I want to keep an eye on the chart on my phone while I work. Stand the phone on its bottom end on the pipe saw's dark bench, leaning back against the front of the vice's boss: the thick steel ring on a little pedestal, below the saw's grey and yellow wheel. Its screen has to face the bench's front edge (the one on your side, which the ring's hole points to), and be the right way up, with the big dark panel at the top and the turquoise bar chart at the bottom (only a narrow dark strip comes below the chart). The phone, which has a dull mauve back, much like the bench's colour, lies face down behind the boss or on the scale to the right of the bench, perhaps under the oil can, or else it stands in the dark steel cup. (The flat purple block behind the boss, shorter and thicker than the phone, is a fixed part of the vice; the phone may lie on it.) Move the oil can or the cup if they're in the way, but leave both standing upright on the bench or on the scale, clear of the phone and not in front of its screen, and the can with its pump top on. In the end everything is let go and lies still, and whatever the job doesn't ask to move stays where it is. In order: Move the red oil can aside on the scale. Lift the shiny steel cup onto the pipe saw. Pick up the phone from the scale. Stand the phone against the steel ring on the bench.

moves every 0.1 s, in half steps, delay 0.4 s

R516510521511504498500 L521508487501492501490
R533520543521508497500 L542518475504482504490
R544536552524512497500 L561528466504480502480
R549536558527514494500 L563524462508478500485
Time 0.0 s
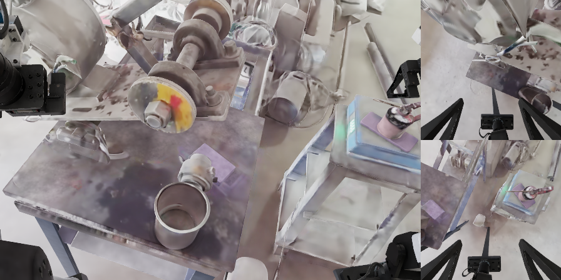C549 R605595367492588546599501514095 L429596340491590543599502517095

R546534560527512494500 L554526467510476499492
R534516550524508494500 L535520479507480499500
R539518549524508494500 L534524481506480497484
R543522550524510494500 L538528479507480496484
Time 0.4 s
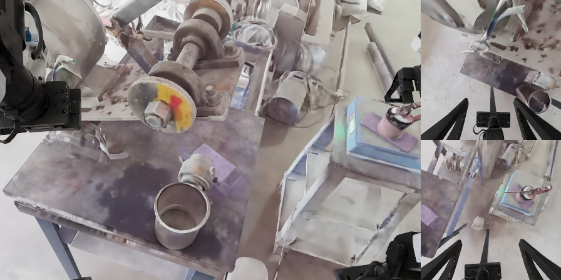C549 R610602371495587550600500509095 L437601336490591541598503518075

R551540551524512494500 L550538469507480496492
R540526542520508495500 L537526475507482496500
R540522545524508494500 L532524479509480495489
R543522548527510494500 L535532479509478495489
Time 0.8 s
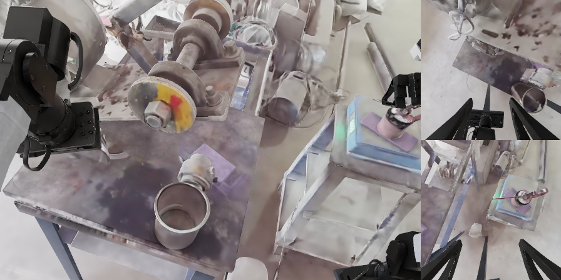C549 R615610377499583556600499503095 L446606331488590541597502523059

R550540549526512496500 L548546473507482496494
R538524539521508497500 L531530480507482496500
R539520543523508496500 L525528486509478495500
R540522545526510496500 L529534487509476495500
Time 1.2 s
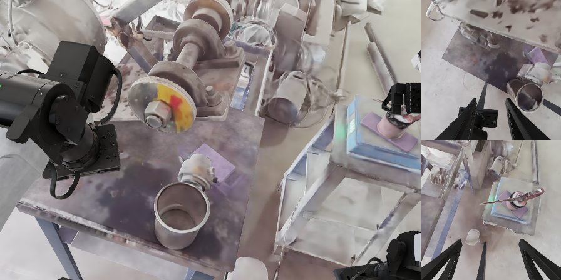C549 R621618382504579561600497497095 L455613326489590541597500526048

R547538544526512496500 L545548478507482496500
R535528536520510498500 L530534486507484496500
R538522536521510497500 L529528490509480498500
R542518540526512496500 L536528489511478498500
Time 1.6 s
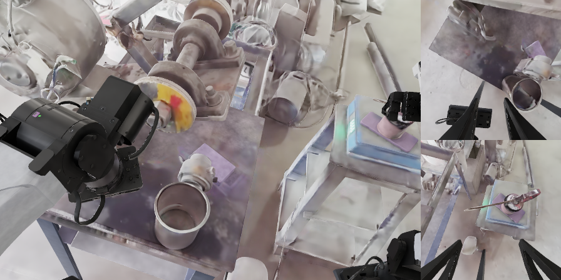C549 R627625386509574567599495491095 L462620322489590541596498528045

R548530538527514497500 L549536483508484500500
R553544538527516497500 L552542480510484508500
R559540541531518496500 L552540480512484513500
R552520540530516494500 L539528486514484512500
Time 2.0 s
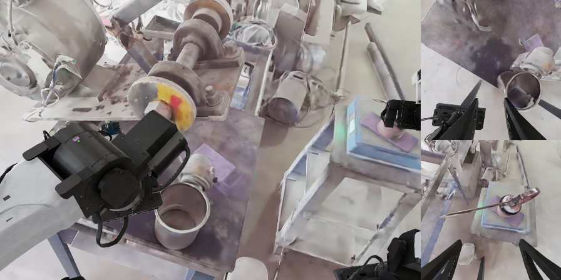C549 R633633390514569571599495486095 L470627318491590542595496530045

R553514544533518495500 L513512496512484508500
R554506545534518493500 L490496507513484502500
R552508542531518496500 L483490508510488502500
R543510539526516496500 L483492505507492505500
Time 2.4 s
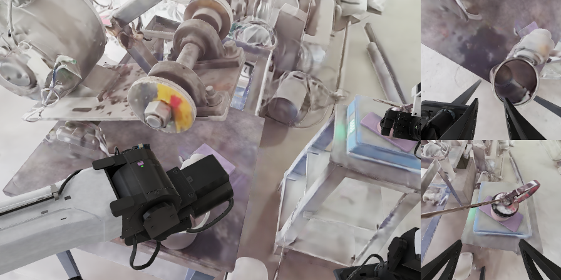C549 R640645393520564574597496478095 L483636312486589543596501528045

R533500540523512496500 L484494503505494506500
R525496537520510495500 L484494503505496506500
R521496532519508497500 L486494502503498506500
R520492531516508497500 L487496501
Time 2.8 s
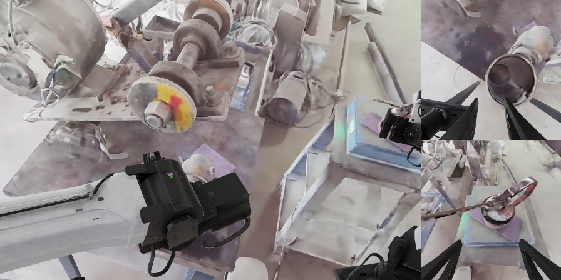C549 R645650398525557578596498472095 L484636313485588545594499533045

R520490528514506498500 L490498498
R518490526513506496500 L496498498
R517488528514506498500
R518488529513506496500
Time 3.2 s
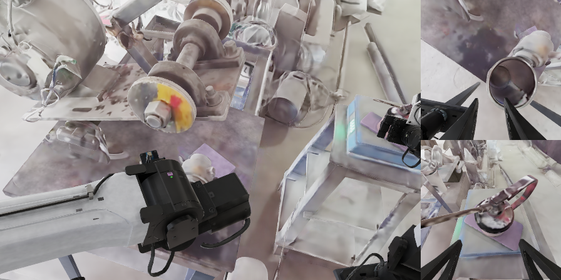C549 R648654402528552580595498468095 L483635314483587547594499535045

R514486525511504498500
R512482522511504498500
R509480519510504499500
R509480516509504498500
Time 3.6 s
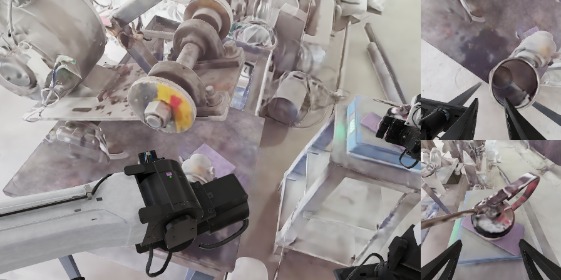C549 R650656404530551581594499466095 L482635313482586547594501535045

R508484515507502499500
R508484515507502499500
R505486514507502499500
R502492509
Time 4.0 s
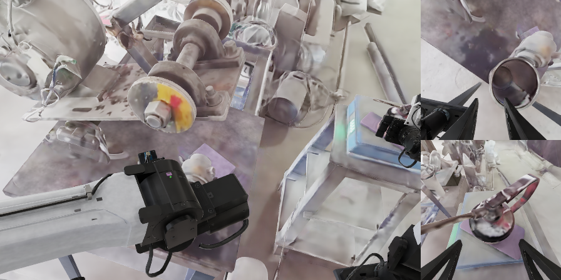C549 R650656405530549582594499466095 L482635313482586547594501535045

R501498504
hold
hold
hold
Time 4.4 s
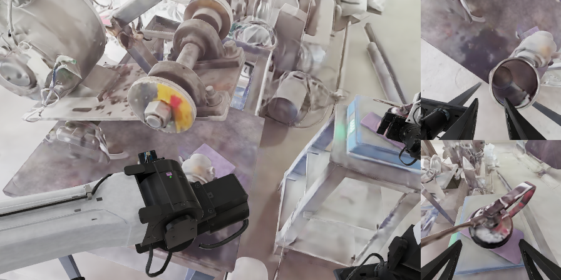C549 R651654406532546583594500465095 L482635313482586547594501535045

hold
R505506514 L505516514503494492500
R514512530497500500500 L510530529508488485500
R518516541 L504544534509484483500
R518518541 L500548535508484485500
R511520527 L494540527506486489500
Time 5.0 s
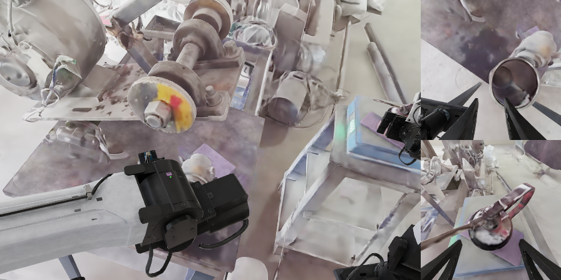C549 R652654407532546583593500464095 L482635314482586547594500535045

R507520520 L488532519503488494500
R504518507494500503500 L492520510502492496500
R501514501494500503500 L496512504
R499510496 L499508501
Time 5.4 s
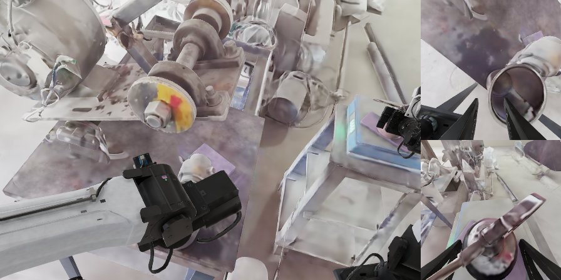C549 R655655414532545583593500464095 L481641318483586548590495543045

R499510496 L497508500
R499508496496500501462 L497508500500498500460
R499510496496500501462 L496508498500498500460
R499508496496500501479 L497506500500498500477
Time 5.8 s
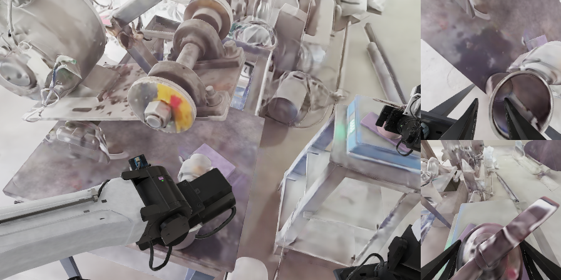C549 R656656416532545583593500464095 L481644319483586548589492546045

R499508496496500501485 L493506498500498503490
R499508496496500501485 L494504500500498503490
R499508496496500501485 L494504500500500503490
R502484490494504503490 L494504500
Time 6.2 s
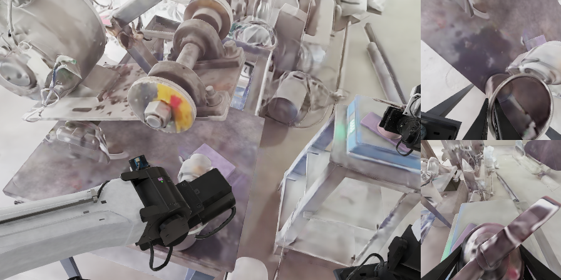C549 R655656417532545583593500464073 L481644320484586549588491546011

R504462483490508504490 L494504500
R517462504491516505490 L492478494497500506490
R533464527494526505490 L489450488494502508490
R545464559503528500490 L474436483494502508490
R554466578507528496490 L467428484494502503490
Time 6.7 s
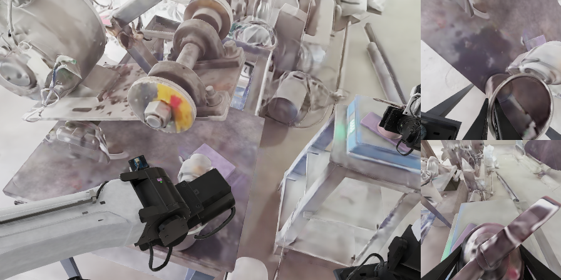C549 R655656417532547582593500464073 L481644319484586549588491546011

R555466585512526495490 L465430488
R551466586515524492490 L455436503502498490490
R545468589516520491490 L447442516508494488490
R538466587518518490490 L446450524512492486490
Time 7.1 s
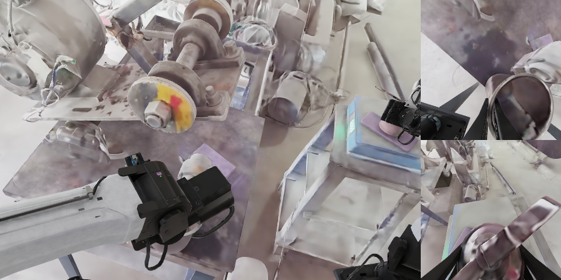C549 R659655420538555575589500455073 L477641317479587545589498546011

R526462562516512491490 L447454531515492487490
R515464535515508492490 L446458538516492488490
R512462513513506494490 L454464541515494489490
R512462511514506495490 L455468549515496492490
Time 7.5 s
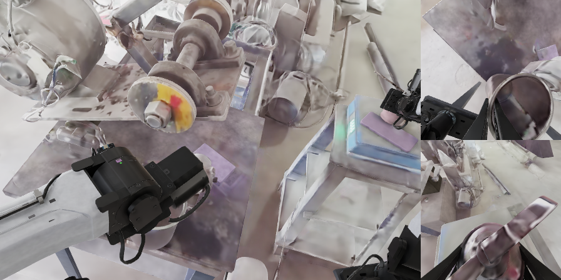C549 R665656433546554571584499446073 L467634317477587543585497553011

R512462511513504494490 L460470552515498492490
R511462512513504494490 L463472555516498494490
R511462512513504494490 L482470549517502492490
R511462512513502494490 L490476549519504494490
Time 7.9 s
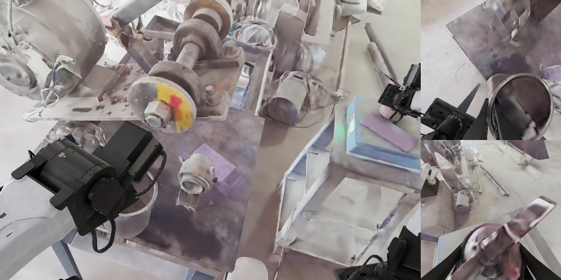C549 R666657438548553570583498444073 L454631320473587542577494563011

R508464515513500496490 L495482548517502495490
R505464514513500496490 L492486548517498495490
R505468514511500498490 L493484546517498495490
R505472512509500498490 L496482547519498494490
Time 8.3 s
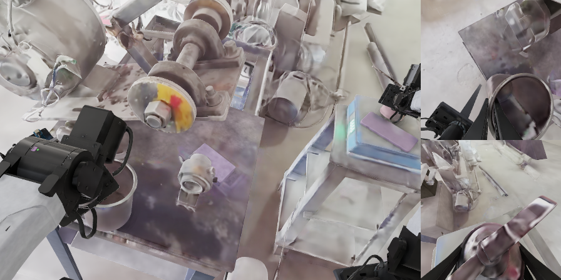C549 R667656437550552569582498443073 L445631322470587539572495569011

R502478509506500497490 L498478545520500495490
R501486504 L499476544522500494490
R500494500 L498476542520500495490
R499496499 L498478542520498495490
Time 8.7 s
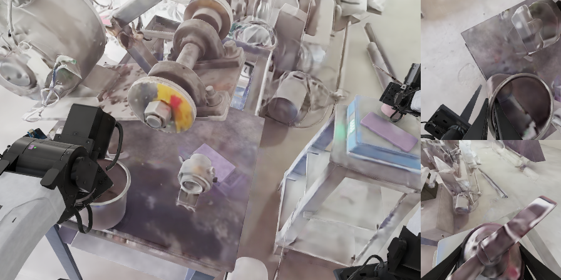C549 R668654439551550570582499442073 L441634324468587536569496572011

R499496499 L502476541520500495490
R499496499 L506474540520502495490
R499496499 L508470539520504495490
L509470537520504495490
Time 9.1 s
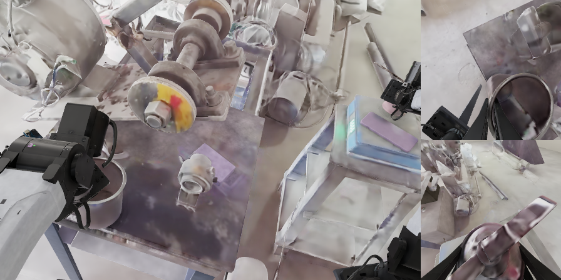C549 R668653440551548571581500442073 L439635325466588535567496574011

L509470537520504495490
L509470537520504495490
L510470534519504497490
L507474526514504498490
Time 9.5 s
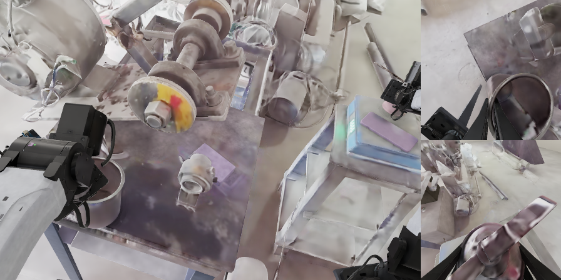C549 R668653440551548571581500442073 L438636325466588534566496575011

L505476520511502498490
L504480513507502499490
L501488507
L501496501
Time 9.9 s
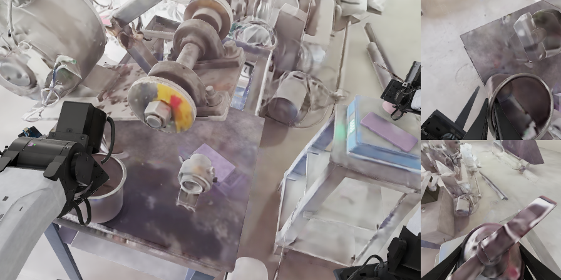C549 R668653440551548571581500442073 L439635328468587538567492574011

R500496500
R500496500
R500494500
R500494500
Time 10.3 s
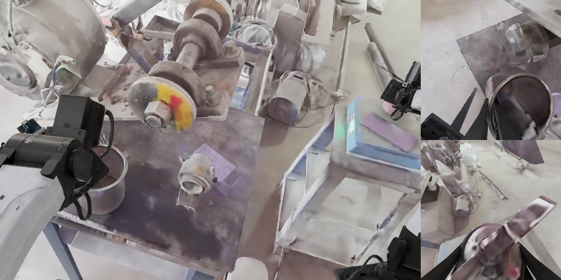C549 R668653439551548571581499442073 L440632330469585542567489573011

R500496500
hold
hold
hold
hold
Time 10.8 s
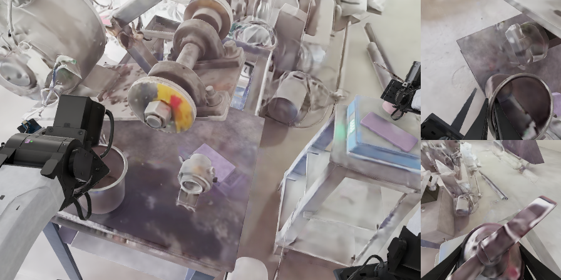C549 R668652439551548571581499442073 L440632330469585542567489573011

R501508504504500499490 L497510503503500500490
R503516506507500499490 L495518510507500502490
R503530506507500499490 L494532511506500500490
R503548506 L494544508
R501568499499498501490 L492548500500500500490
R499590493493498504490 L493546493497500500490
R498598489488498505490 L496532496
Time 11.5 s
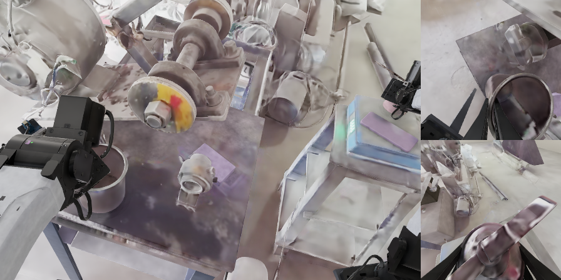C549 R668651440551546572581500442073 L440633331469585543567488573011

R496596487487500506490 L499520499
R496586487488500505490 L499520499
R498574489490500504490 L499520499
R498572489490500504523 L499520499499500501534
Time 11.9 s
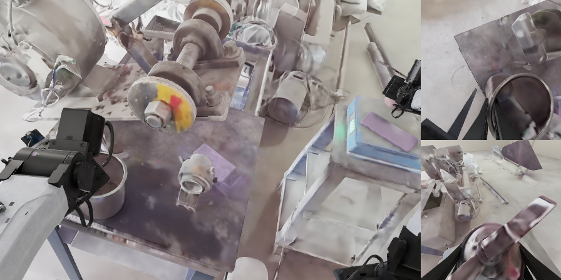C549 R669649442552542574581501442073 L439638330468585542567489573011

R498572489490500504523 L499518499497500500534
R496570487488500505518 L497518494496500501525
R494578481483498508500 L499510490493500501500
R493574480481498509500 L499508487493500501500
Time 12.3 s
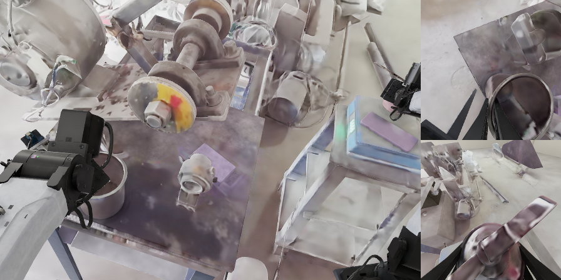C549 R669652441552543574581501442075 L439639331468584544567488573014

R494552484485498508500 L501506489494500500500
R486506475490498504500 L504492478490504501500
R475470466494496503500 L509480465487506501500
R470444460496494501500 L512468462489508499500
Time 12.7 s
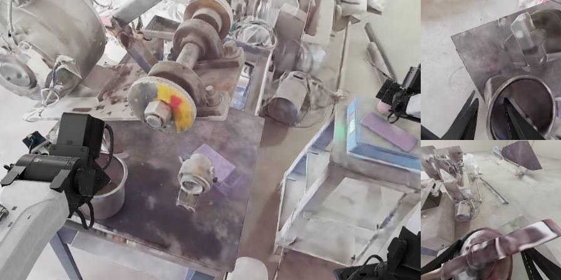C549 R669655442552542574581501442094 L439640332468584545567487573043

R463426458494488497500 L518444473496512501500
R457420461492482497500 L524434479500514500500
R459438467486472496500 L521450484499512501500
R464456475480466496500 L511470488497506500500
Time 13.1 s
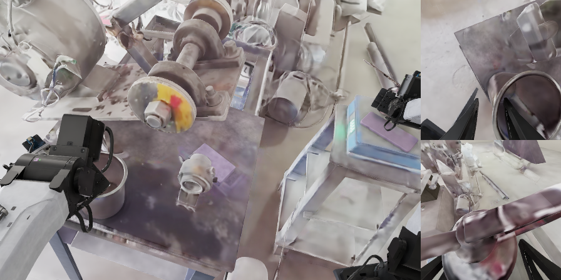C549 R666662437550548572582500443094 L439640328468586540567491573043

R476482476473462497500 L503488489
R483500472469460498500 L502490493
R493508466466458498500 L503488497
R497504467466456498500 L503486500
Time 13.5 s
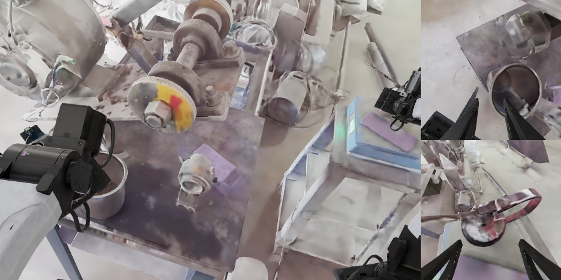C549 R662655431546551573586496448094 L441633326470586542571490569043

R497488473470452497500 L504488502
R495474480473450497500 L504492502
R493470480476448497500
R489474475475448499500
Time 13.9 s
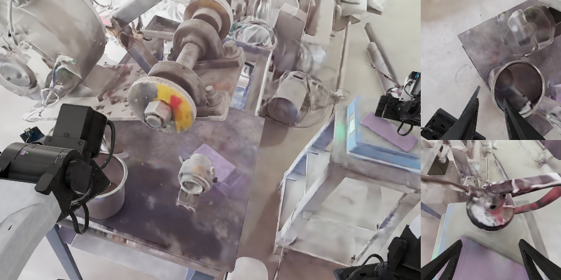C549 R660660425533564569593490465094 L441633325470587540571492569043

R486478470476448500500
R485480465476446500500
R484486461474446501500
R485488457474446501500
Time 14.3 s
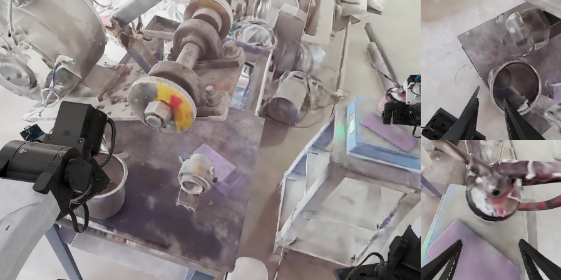C549 R662661422520573565598485487094 L442631325471586541572492569043

R484494455473446503500
R481504449471446504500
R480510445470448506500
R477508445473450506500
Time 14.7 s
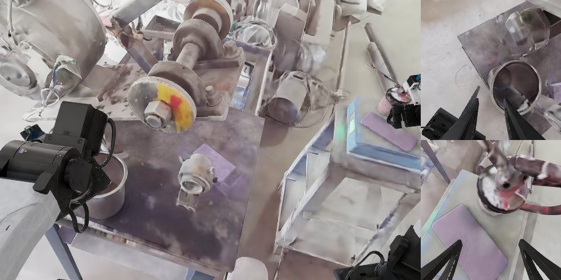C549 R663658417508580560598482510094 L442631325471586541572492569043

R477504453477460507500
R477500459481462509500
R479500465484464509500
R482500465484466509500
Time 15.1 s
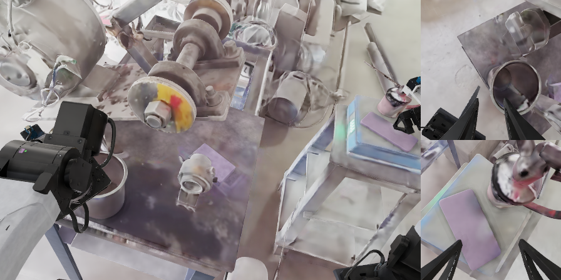C549 R664658412498586550592483534094 L442631325471586541572492569043

R483498469487472509500
R486498478487472509500
R488496489488470508500
R488496492490472507500
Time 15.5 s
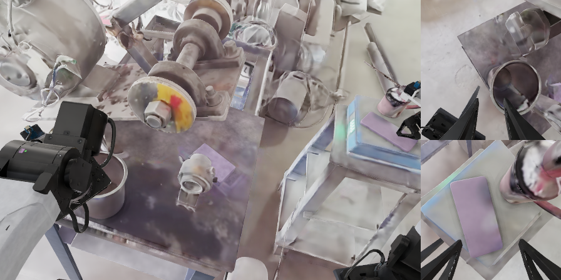C549 R664659408491590542585485550094 L442631325471586541572492569043

R482496486491480508500
R478496479492488510500
R481492482494492511500
R485490486495496510500
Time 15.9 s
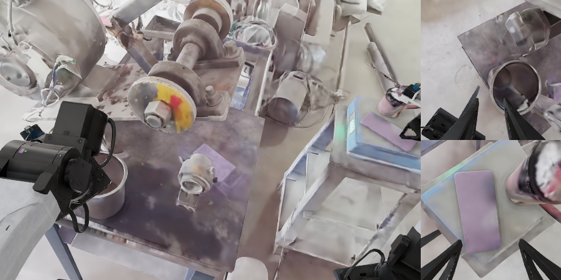C549 R666660408488592537578486561094 L442631325471586541572492569043

R485490486495496510500
R488492489497498508500
R489496491498498507500
R493498495
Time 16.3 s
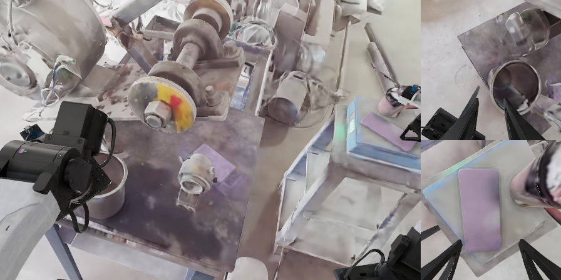C549 R665661408486593534575487565094 L442631325471586541572492569043

R496498498
hold
hold
hold
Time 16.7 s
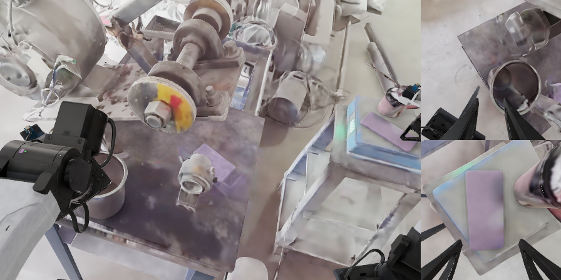C549 R664660406482593532574491567094 L442631325471586541572492569043

hold
R500518508
R496538517499498501500
R492556518497498503500
R488570516493498504500
R484560512494498503500
R482544513496496501500
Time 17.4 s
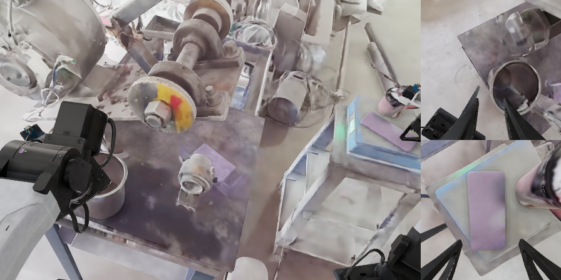C549 R664660406481593532574492567094 L442631325471586541572492569043

R485524513
R488516511
R491514508
R491514508
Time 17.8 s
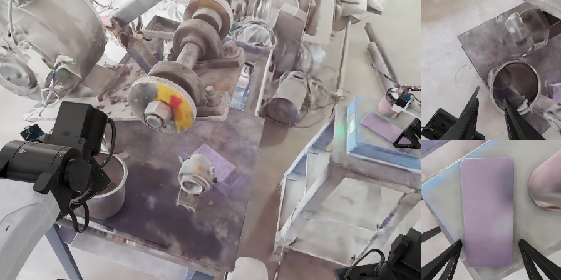C549 R663669407478593529574496568094 L442631325471586541572491569043

R490514509
R491514508
R491514505499500501467
R496516501499500501467
R501514499497502500481
R503514497497502500486
R503514497497502500486
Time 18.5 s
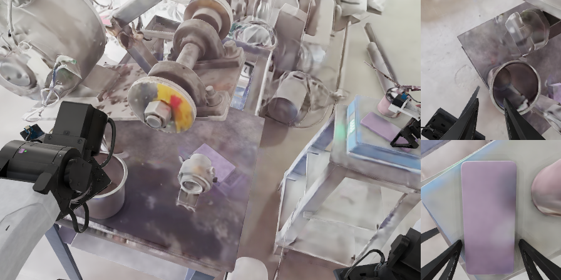C549 R661670408478593529573496569087 L442631325471586541572491569043

R503514497497502500486
R499484493
R496454490
R495434486
R491404490501500501490
R488378492504500504490
R492382497508500503490
R480370496517498507490
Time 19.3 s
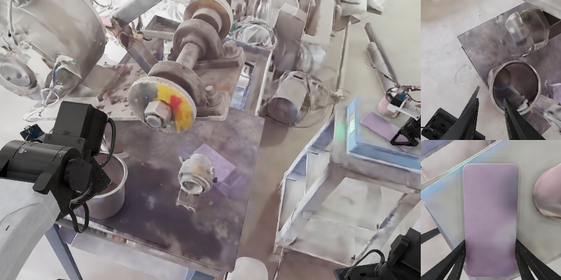C549 R661670408478593528573497569076 L442631325471586541572491569043

R464362490525498513490
R458352489529496514490
R441354486530496516490
R427366479527496518490
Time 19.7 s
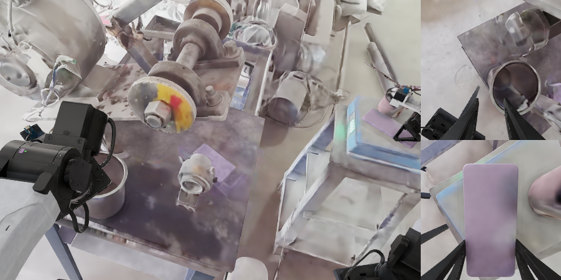C549 R660664407476594525573500569076 L442631325471586541572491569043

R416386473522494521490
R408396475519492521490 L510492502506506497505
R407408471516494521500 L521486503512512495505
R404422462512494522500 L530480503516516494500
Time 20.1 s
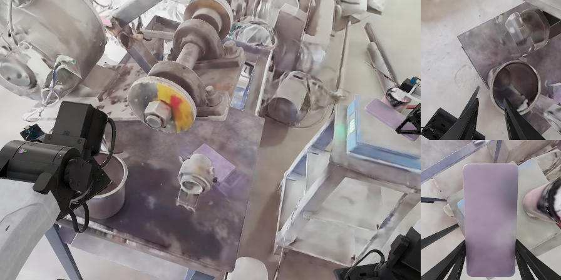C549 R654654406471590531572500570076 L442631325471586541572491569043

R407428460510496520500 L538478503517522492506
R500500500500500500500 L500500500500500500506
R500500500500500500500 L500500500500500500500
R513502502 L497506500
